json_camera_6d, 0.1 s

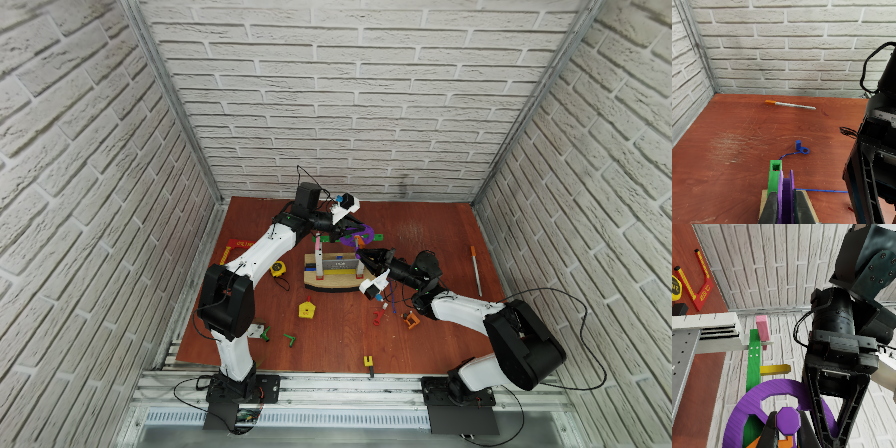R 73 87 790, -90 -39 22, 7 -62 -78, 12. L 72 8 801, 96 13 25, 5 79 -61, 10. Camera 915, 2 -62 -79
{"right": {"position": [0.073, 0.087, 0.790], "rotation": [-0.440, 0.687, -0.578, 0.070, -0.616, -0.785], "gripper": 0.012}, "left": {"position": [0.072, 0.008, 0.801], "rotation": [0.278, -0.600, -0.750, 0.050, 0.789, -0.612], "gripper": 0.010}}

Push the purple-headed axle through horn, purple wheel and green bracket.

{"right": {"position": [0.076, 0.085, 0.798], "rotation": [-0.460, 0.674, -0.578, 0.071, -0.620, -0.781], "gripper": 0.000}, "left": {"position": [0.072, 0.008, 0.801], "rotation": [0.279, -0.600, -0.750, 0.051, 0.789, -0.612], "gripper": 0.000}}
